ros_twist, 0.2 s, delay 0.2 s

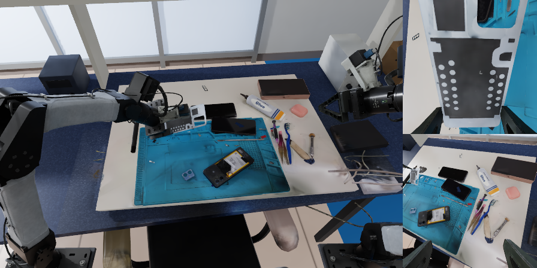R 300 -323 270, 59 44 -68, 45 -88 -19, 87. L 405 121 91, 45 -41 -79, -89 -15 -43, 70. Camera -157 19 710, 64 -1 -77, -1 -100 0

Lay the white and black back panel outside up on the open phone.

right_twist: {linear: {x: 0.030, y: 0.114, z: -0.030}, angular: {x: 0.27, y: -0.32, z: 0.41}}
right_gripper: {position: 0.086}
left_twist: {linear: {x: -0.033, y: -0.031, z: 0.013}, angular: {x: -0.51, y: 0.11, z: -0.18}}
left_gripper: {position: 0.059}
